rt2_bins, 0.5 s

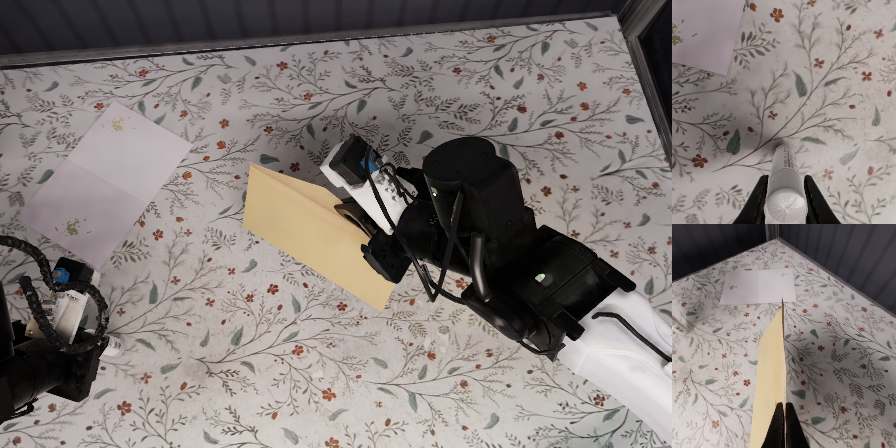R 353 -31 223, 50 65 -57, 79 -61 0, 2. L 260 299 87, 38 -15 -91, -38 -93 0, 25. Camera 143 6 765, 34 -4 -94, -10 -100 1

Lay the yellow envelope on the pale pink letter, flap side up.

0 127 127 127 128 128 128 255 131 128 130 128 124 128 223
